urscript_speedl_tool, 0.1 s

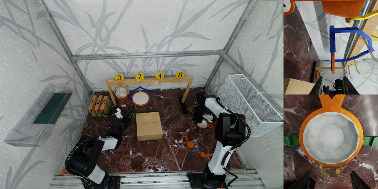R 388 816 441, 1 100 -1, -44 -1 -90, 63. L -82 693 453, 45 1 89, 2 -100 1, 33. Camera 869, -2 76 65, 100 3 0

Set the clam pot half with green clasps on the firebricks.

speedl(in_tool([0.002, 0.006, 0.025, 0.00, -0.02, 0.07]), a=5) # right
rq_move(76) # right
speedl(in_tool([0.000, 0.000, 0.000, 0.00, 0.00, 0.00]), a=5) # left
rq_move(159) # left
